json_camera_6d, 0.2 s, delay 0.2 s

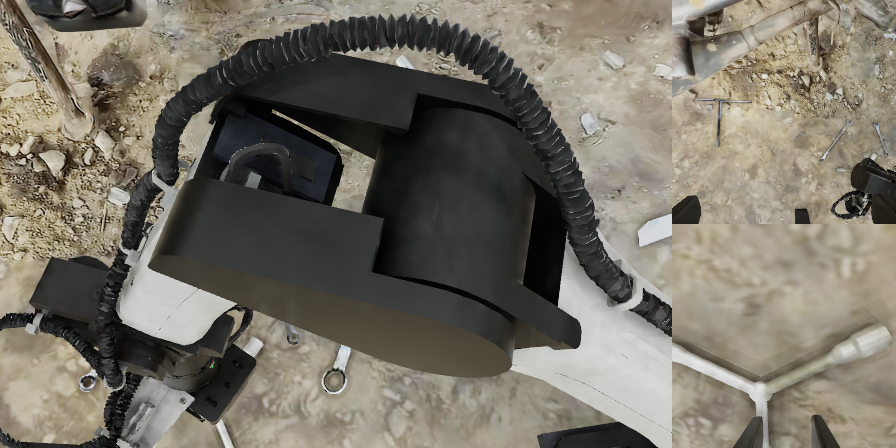R -135 158 653, -8 46 89, -85 -50 18, 27. L -370 -123 255, -9 -5 99, 99 -10 8, 94. Camera 698, 3 -43 -90
{"right": {"position": [-0.135, 0.158, 0.653], "rotation": [-0.529, 0.733, -0.428, -0.845, -0.503, 0.182], "gripper": 0.027}, "left": {"position": [-0.370, -0.123, 0.255], "rotation": [-0.095, -0.994, -0.057, 0.991, -0.100, 0.084], "gripper": 0.094}}

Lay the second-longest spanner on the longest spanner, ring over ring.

{"right": {"position": [-0.197, 0.107, 0.652], "rotation": [-0.484, 0.786, -0.386, -0.875, -0.434, 0.213], "gripper": 0.028}, "left": {"position": [-0.370, -0.123, 0.255], "rotation": [-0.095, -0.994, -0.058, 0.991, -0.100, 0.084], "gripper": 0.094}}
